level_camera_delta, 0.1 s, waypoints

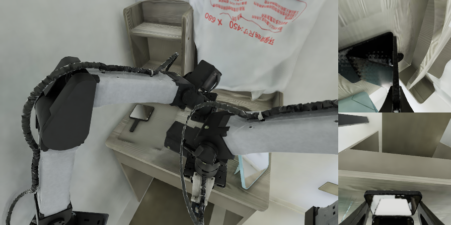R 83 505 229, 5 99 16, -95 0 32, 67. L 140 446 430, 54 76 35, 33 -58 75, 7. Camera 555, -3 71 71, 100 4 0

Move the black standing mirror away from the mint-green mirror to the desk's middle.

R500500500501501499459 L500485500500499500493
